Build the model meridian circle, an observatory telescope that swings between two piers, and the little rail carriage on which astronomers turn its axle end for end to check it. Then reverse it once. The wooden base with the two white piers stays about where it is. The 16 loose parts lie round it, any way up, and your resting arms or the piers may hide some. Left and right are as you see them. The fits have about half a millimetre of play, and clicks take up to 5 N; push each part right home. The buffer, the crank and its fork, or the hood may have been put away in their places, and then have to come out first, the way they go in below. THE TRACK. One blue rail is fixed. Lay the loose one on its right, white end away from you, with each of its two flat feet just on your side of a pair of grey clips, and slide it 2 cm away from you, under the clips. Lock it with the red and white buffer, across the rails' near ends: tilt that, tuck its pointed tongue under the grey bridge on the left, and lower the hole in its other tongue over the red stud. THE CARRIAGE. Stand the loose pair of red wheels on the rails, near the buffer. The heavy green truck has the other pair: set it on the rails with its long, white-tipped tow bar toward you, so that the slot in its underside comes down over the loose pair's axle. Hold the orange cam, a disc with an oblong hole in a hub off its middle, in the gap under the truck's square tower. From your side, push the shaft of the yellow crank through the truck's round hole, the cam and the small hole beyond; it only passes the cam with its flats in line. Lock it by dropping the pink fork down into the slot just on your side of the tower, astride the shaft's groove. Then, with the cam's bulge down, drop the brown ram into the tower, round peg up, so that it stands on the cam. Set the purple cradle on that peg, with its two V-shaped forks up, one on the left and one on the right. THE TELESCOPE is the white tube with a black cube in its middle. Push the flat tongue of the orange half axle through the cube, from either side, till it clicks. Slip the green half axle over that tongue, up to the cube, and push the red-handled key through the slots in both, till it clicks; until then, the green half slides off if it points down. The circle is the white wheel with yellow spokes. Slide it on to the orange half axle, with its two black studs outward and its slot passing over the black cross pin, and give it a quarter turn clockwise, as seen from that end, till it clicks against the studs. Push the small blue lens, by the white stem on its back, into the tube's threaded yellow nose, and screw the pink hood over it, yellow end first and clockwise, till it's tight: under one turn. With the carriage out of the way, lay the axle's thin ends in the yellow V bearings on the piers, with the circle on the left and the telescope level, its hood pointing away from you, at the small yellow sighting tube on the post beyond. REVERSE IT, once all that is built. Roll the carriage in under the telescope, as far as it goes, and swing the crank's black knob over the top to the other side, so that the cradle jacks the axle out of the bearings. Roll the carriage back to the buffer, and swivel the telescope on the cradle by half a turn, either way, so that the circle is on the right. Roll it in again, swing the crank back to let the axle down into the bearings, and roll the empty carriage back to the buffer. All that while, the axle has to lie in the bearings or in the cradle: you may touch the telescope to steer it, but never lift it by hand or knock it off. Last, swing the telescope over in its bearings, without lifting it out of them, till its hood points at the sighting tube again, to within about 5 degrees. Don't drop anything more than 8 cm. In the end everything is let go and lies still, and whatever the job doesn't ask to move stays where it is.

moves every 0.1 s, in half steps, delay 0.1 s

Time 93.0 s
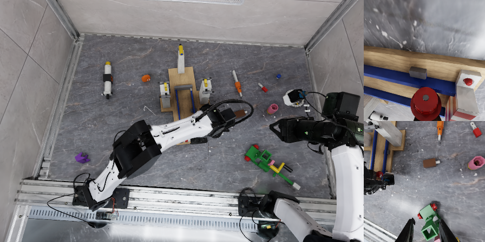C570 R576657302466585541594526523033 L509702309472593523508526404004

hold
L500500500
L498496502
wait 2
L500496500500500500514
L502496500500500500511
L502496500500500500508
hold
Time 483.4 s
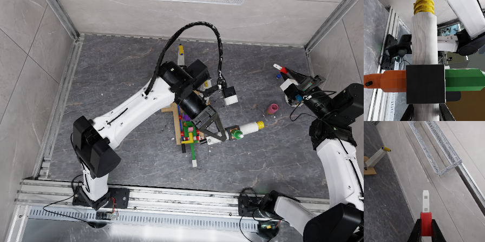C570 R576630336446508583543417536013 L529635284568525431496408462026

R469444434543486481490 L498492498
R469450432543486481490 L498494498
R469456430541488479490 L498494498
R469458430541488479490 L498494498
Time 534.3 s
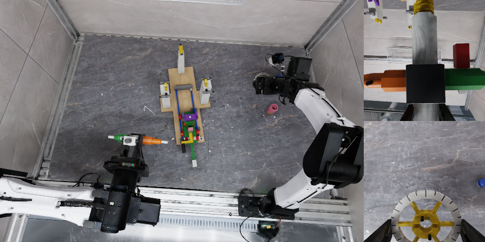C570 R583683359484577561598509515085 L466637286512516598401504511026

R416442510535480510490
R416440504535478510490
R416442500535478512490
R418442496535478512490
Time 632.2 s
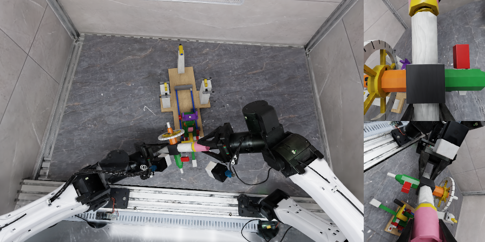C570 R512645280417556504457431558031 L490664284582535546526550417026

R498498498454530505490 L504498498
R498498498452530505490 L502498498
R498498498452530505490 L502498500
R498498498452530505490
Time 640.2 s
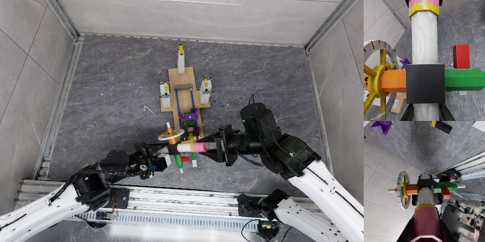C570 R512648282419557509522544413031 L490664284582535546526550417026

R500500500502500502509
R504502502 L496516500496500506490
R506502500 L494526498493500511490
R506500500 L494526498493498511490
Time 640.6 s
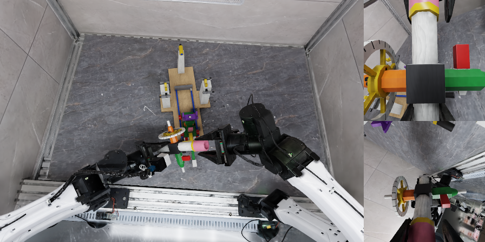C570 R511648282418556509521545413041 L491661284584529546528550418026

R504500498512492497500 L494526498495498510490
R504500498524482496500 L494524498495498510490
R504500498536476493500 L494520500497498508490
R504500498542472493500 L494514502498498506490
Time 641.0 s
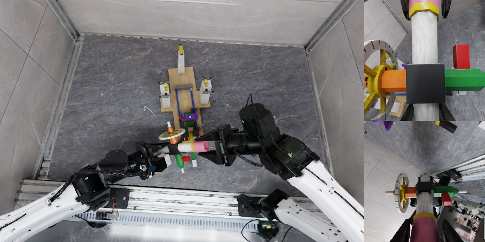C570 R511648282418556509525550417041 L491663284583533546526550417026

R504500498544470493500 L496506502
R504500498546468493500
R504500498546468493500
R504500498546468493500
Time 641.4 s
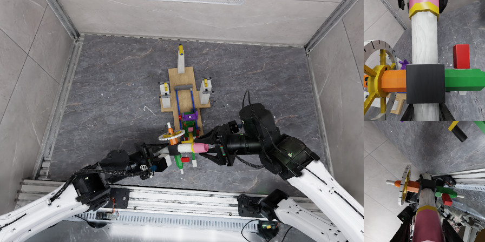C570 R511648282418556509536564433041 L491664284582535545525549417026

R504500498546468493500
R504498498546468493500
R504498500546468493500
R504498500546468495500
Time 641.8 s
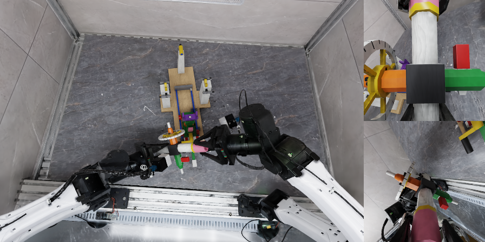C570 R511648282418556509547576454041 L491664284582535546525549417026

R502496500546468495500
R502496500546470495500
R502496502546470495500
R502496502548468495500
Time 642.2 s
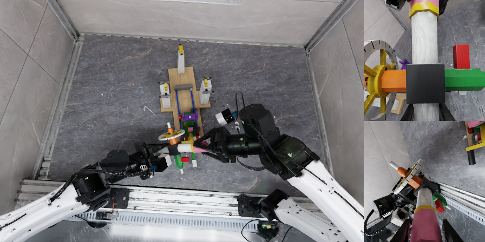C570 R511648282418556509553582478041 L491664284582535546525550417026

R502496502548468495500
R502496502548468495500
R502496502572452493500
R502496502595436489500
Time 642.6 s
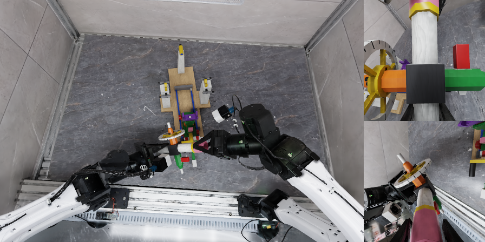C570 R511647282417556509556583506041 L491664284582535546525550417026

R502496502615422488500
R502496502627416487500
R502496502631412487500
R502496502633410487500
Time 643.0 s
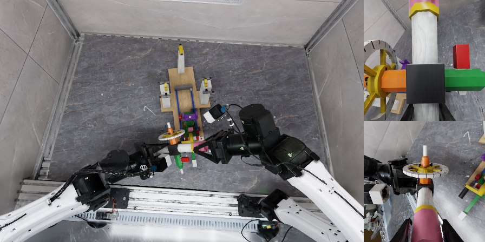C570 R510647282417555508547561564041 L491664284582535546525550417026

R502496502597434489500
R502496502562458494500
R502496502532480496500
R502496502516490497500
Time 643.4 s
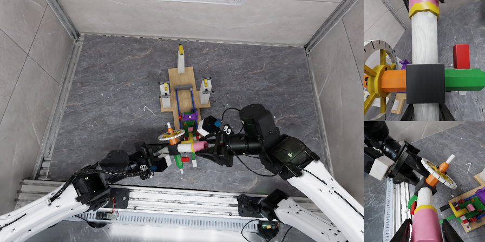C570 R510647281417555507523523594041 L491664284582535546525550417026

R502496502508496497500
R502496502
R502496502
R502496502
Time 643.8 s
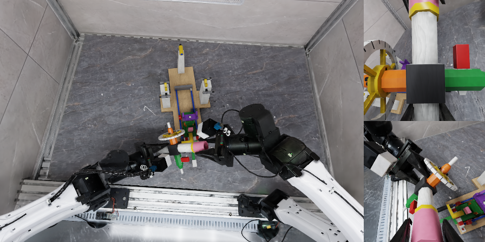C570 R510647281417555507520518596041 L491664284582535546525550417026

R502496502
R500496504
R500498504
hold
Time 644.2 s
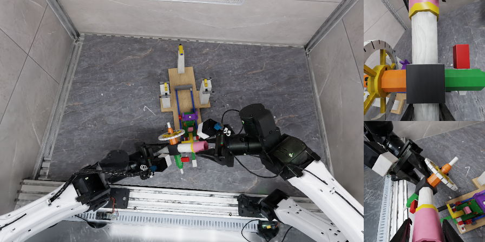C570 R510646281417555507520518596041 L491664284582535546525550417026

hold
hold
hold
R500500502496502500500
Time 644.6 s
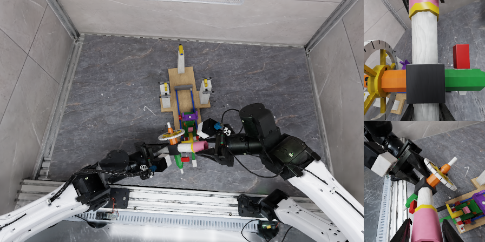C570 R510646281417556507520517596041 L491664284582534546525550417026

R500498504494504502500
R500498504494502502474
R500496502496502502474
R500496500498500502486
R500496498498500502486
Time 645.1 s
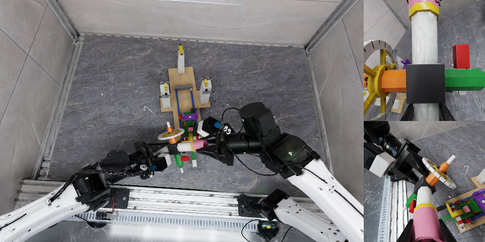C570 R511646282417556507522519596030 L490664284581534547526550417026

R500496498498500502486
hold
hold
hold
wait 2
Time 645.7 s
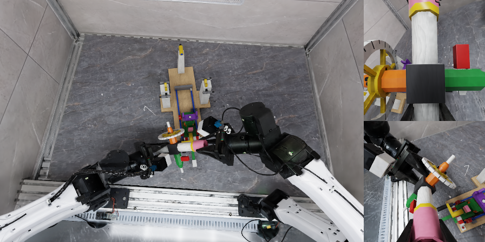C570 R511646282417556507522520595030 L490664284582534547526550418026

hold
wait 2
R500500500490506501490
R500502502478514502490
R500502502468520502490
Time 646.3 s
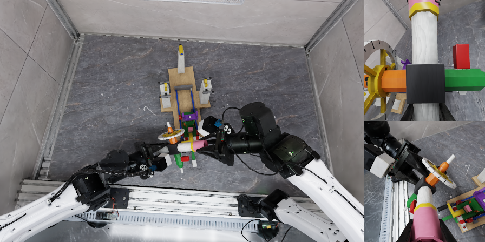C570 R511646282417555507523522595030 L490664284582534546526550417026

R500502502464524503490
R500502502460526503490
R500502502458528503490
R500502502456530503490
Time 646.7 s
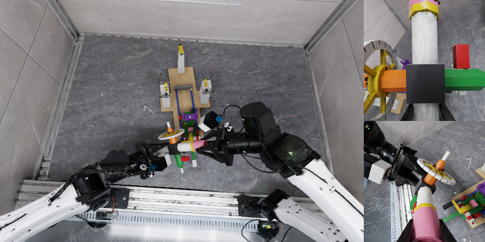C570 R511646282417555507531535588030 L490664284582534546526549417026

R500502502454530505490
R498502502464524505490
R498500504470520504490
R498500504476518504490 L498500504
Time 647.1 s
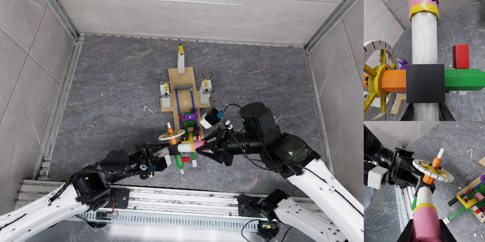C570 R511647282417556507537545581030 L491664283582535545526547416026

R498500504478516504490 L498500504
R498498504478516504490 L498500506
R498498504478516504490 L498500504
R498500504480516503490 L498500504
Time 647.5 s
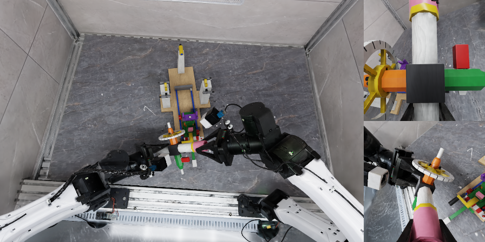C570 R511647282417556507538546580030 L491664283582535545526547416026

R498498504482514503490 L498500504
R498500504482514503490 L498500504
R498498506484512503490
R498500506486512503490
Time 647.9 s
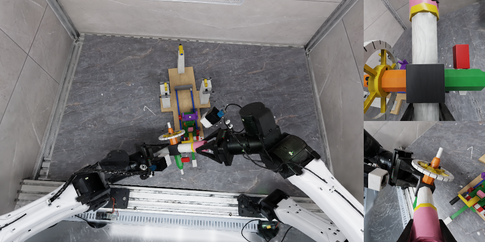C570 R511647282417556506539548579030 L491664283582535545526547416026

R498500506488510503490 L498500504
R498500504490510503490
R498500504492508501490
R498502504496504500490
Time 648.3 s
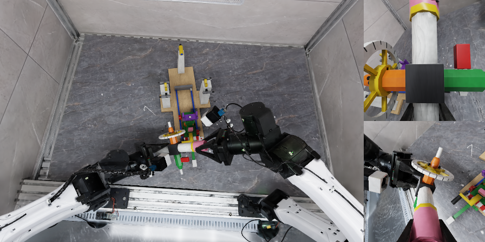C570 R511646282417556507541552575030 L491664284582534545526548416026

hold
hold
hold
hold
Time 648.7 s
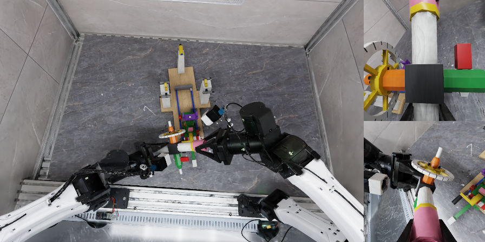C570 R511646282417555507542553574030 L490664284582534546526550417027

L502502498
L502504496
R502504500492504499490 L502504496
R502504496482508499490 L502502496
R502504496470516500490 L502502496
R502504496460524503490 L502502496
R502502496468518500490 L502502496
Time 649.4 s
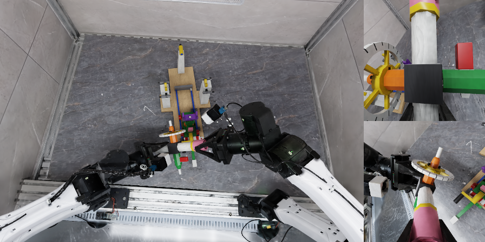C570 R511646282417555507545559568030 L490664285582534547526550418027

R502502496480512499490 L502502496
R504504496490504499490 L502502496
R504504496494502498490 L502502496
R504504496 L502502496
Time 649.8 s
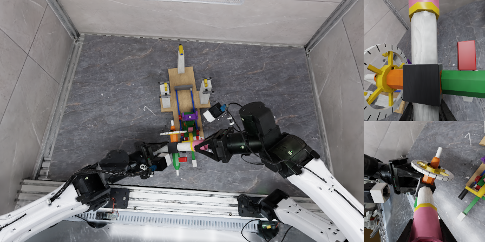C570 R511646282417555507549566557031 L490664285581534547526551418028

R504504496 L502502496
R504504496
R504504496504496498490
R504504498504494498490
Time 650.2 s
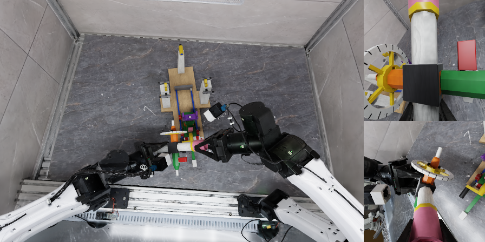C570 R511646282417555507549568555031 L490664285581534547526551418028

R504504498504494498490
R502502496506494498490
R502502496506496498490
R502502496506496498490
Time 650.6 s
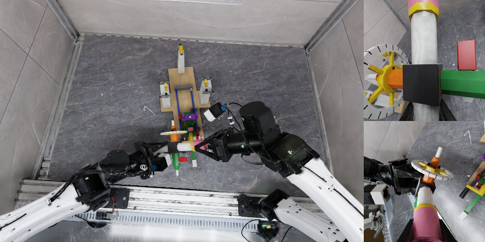C570 R511646283417555507549568554031 L490664285581534547526551418028

R502502496506496498490
R502502496506496498490 L500502500498500500509
R502502496506496498490 L500502500500500500500
R502502498504496498490
R502502498504496498490
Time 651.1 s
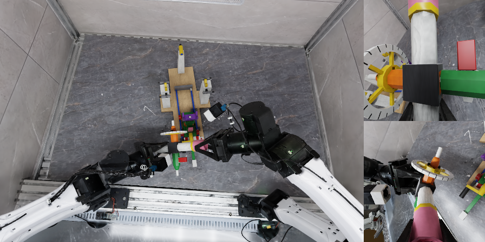C570 R511647282417555507549568555031 L490664284581534547526551418028

R502500498504496498490
hold
R500500500512492499490
R500502502518488499490
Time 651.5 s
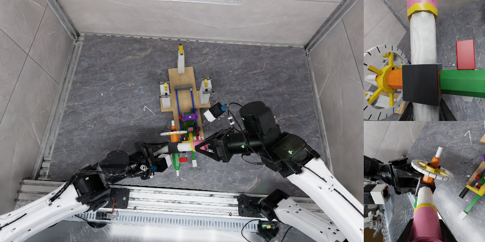C570 R511646282417555506549567556031 L491664284582534547526552418028

R500502502526482498490
R498502502532478498490 L498504502
R498502500536476497490 L498504502
R498502500536476497490 L496504502
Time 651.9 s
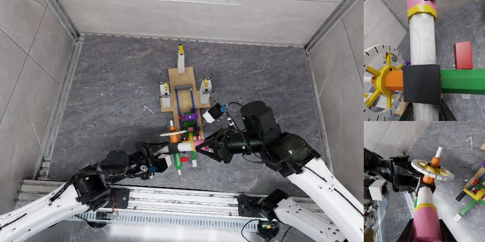C570 R511646282417555506545560566031 L491663284582533547525552419028

R498500500526482498490 L496504502
R496500500516488501490 L496504504
R496498500508494501490 L496504504
R494498500 L496504504
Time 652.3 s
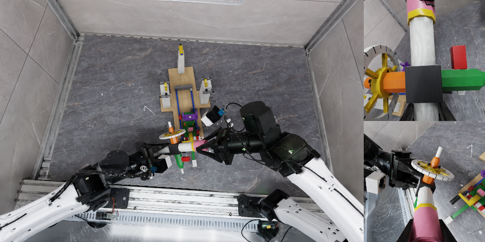C570 R511647282417556506540550577031 L491663284583533545524552418027

R494496500 L496504504
R492494501 L496504504
R492492499 L496504504
R492492499 L496502504
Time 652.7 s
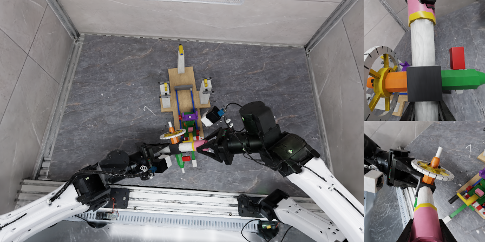C570 R512647283418557507540549577031 L491663283583533545525551417027

R494492498 L496502504
R494492498 L496502504
R494492498 L498502502
R494492498 L498502502
R494494498
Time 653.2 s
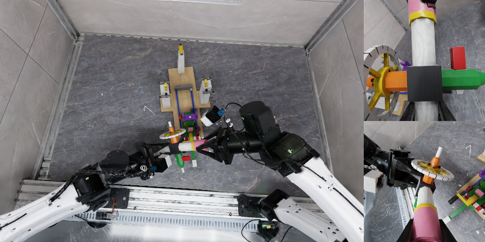C570 R511647283418557507540549578031 L491663284582533546526551418027

R496494498
R498496498
R498496498
hold
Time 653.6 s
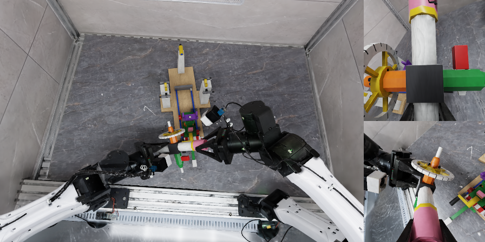C570 R511647283417555506539550578031 L491664284582533547526551418027

hold
hold
L500502498500502502490
hold
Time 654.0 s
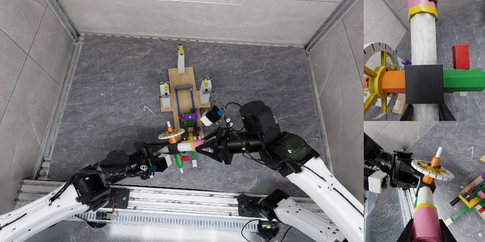C570 R511646283417555506538550578031 L491664284582534547526551418027

hold
hold
hold
hold
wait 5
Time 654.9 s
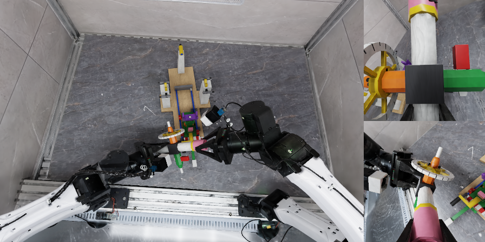C570 R511646283417555506538550578031 L490664284582534547526551418026

R500500502492504501490
R500500502484510501490
R500500500484508501490
R500500500486508501490
R500500500486508501490
R500500500486508501490
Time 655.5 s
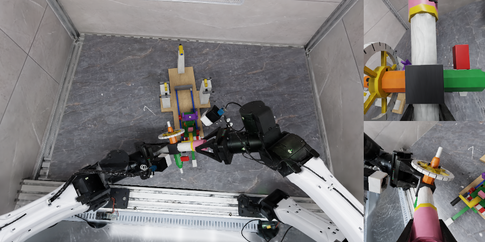C570 R511646282417555506539551577031 L490664284582534547526550418026

R500500500486508501490
R500500500486508501490
R500500502494504500514
R500500502500500500514
R500500502504498500511
R504506502508496495500 L504488504499496492490
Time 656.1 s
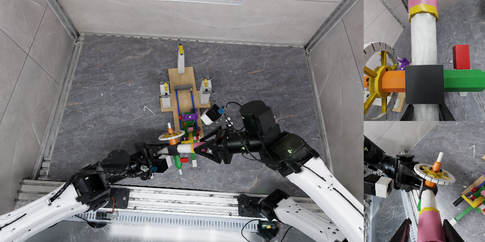C570 R510646282416553505539554574043 L490666284581537546523552418026

R504508502508496495500 L504486504499496490490
R504508502508496495500 L502486506499496490490
R504508502508496495500 L504486504499496490490
R506508502508496495500 L502486504499496492490
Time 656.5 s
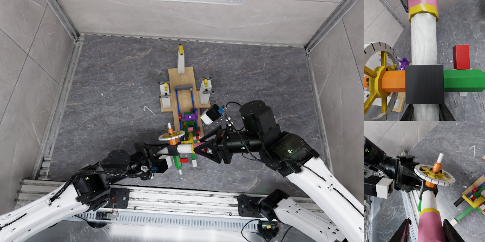C570 R510645283415553505539555574043 L490666284581537546523552418026

R506508502508496495500 L502486504499496492490
R506508502506496496500 L502486506502498494490
R504508500504498496500 L502488504
R504508500 L502490502
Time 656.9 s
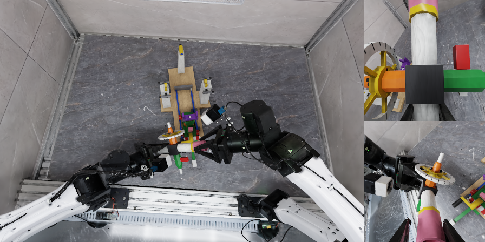C570 R510645283415553506538552577043 L490665284581535547525551418026

R504508498 L502494498
R504508498
R502506500
R502506500
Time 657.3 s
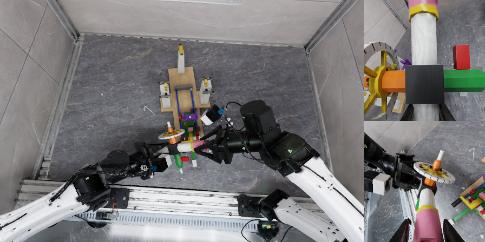C570 R510646283416553505537551577043 L490664284581534547526551418026

R502504502
R502504502
hold
hold
R506498502
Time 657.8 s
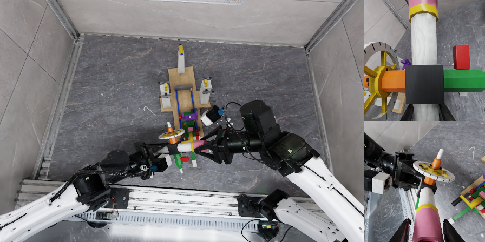C570 R511646282416554505538551577043 L490664284581534547526551418026

R512492499498500500500
R518488499
R518482499
R528466494504496504500
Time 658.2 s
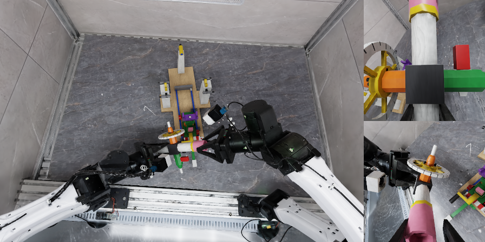C570 R513647283417556506540552575043 L490664284581534547526551418026

R540456493504496506500
R549450491504496506500
R551448486504494506500
R533462480502492504500
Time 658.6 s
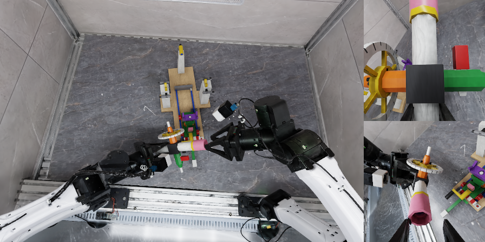C570 R519643285417556508542551575043 L490664285581534548526552418026

R512476473500488506500
R500486472498488506500
R496484478500490506500
R497484482500492506500
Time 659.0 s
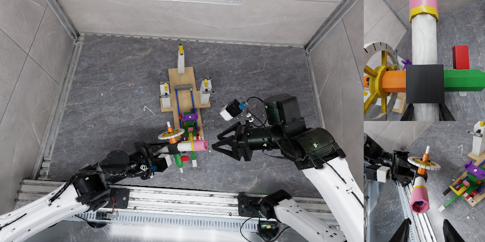C570 R523641284418556507542551575043 L490664284581534547526552418026

R495482486501494508500
R495482488503494508500
R497484492502496506500
R498490496
